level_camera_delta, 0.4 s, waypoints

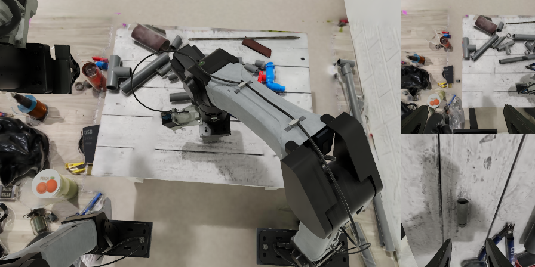R 25 661 213, 6 100 -5, -7 5 100, 41. L -256 414 234, 5 88 47, 100 -2 -6, 92. Camera 721, -1 96 29, 100 1 0

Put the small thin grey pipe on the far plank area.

R490512490504501505501 L500500500
